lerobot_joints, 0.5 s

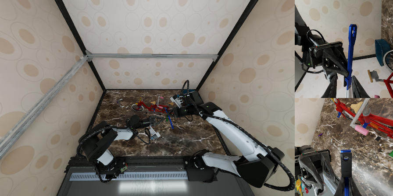R joints 24 74 70 -50 -32 14, 260 -96 251, 24 68 -69, 41 -71 -57, 9. L joints -44 94 30 75 38 103, 226 -48 241, 15 -98 15, 34 -9 -94, 25. Camera -55 63 793, 65 -1 -76, -1 -100 1
{"right_j1.pos": 23.9, "right_j2.pos": 73.9, "right_j3.pos": 69.5, "right_j4.pos": -50.3, "right_j5.pos": -31.8, "right_j6.pos": 14.2, "right_grip.pos": 9, "left_j1.pos": -43.7, "left_j2.pos": 94.5, "left_j3.pos": 30.4, "left_j4.pos": 74.8, "left_j5.pos": 37.6, "left_j6.pos": 102.5, "left_grip.pos": 27}

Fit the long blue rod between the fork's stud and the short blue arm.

{"right_j1.pos": 23.9, "right_j2.pos": 73.9, "right_j3.pos": 69.5, "right_j4.pos": -50.3, "right_j5.pos": -31.8, "right_j6.pos": 14.1, "right_grip.pos": 0, "left_j1.pos": -45.6, "left_j2.pos": 96.6, "left_j3.pos": 32.2, "left_j4.pos": 70.6, "left_j5.pos": 40.7, "left_j6.pos": 107.3, "left_grip.pos": 26}
